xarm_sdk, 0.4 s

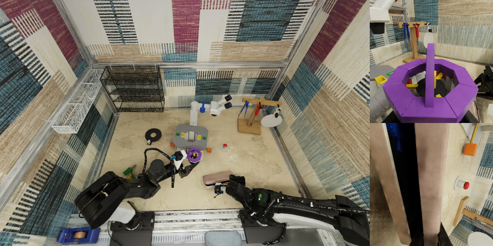R 180 -195 56, 78 6 -62, 61 10 79, 15. L 228 16 189, 43 -90 0, -90 -43 0, 56. Camera -112 56 884, 63 -1 -77, -3 -100 -1
right.set_servo_cartesian([179.8, -195.0, 56.1, 128.2, 2.4, 96.3])
right.set_gripper_position(136)
left.set_servo_cartesian([228.1, 15.9, 188.8, -128.0, -89.7, -116.5])
left.set_gripper_position(509)

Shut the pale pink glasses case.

right.set_servo_cartesian([184.2, -196.3, 57.6, 124.7, 0.9, 93.8])
right.set_gripper_position(82)
left.set_servo_cartesian([228.1, 15.9, 188.7, -130.8, -89.7, -113.8])
left.set_gripper_position(452)
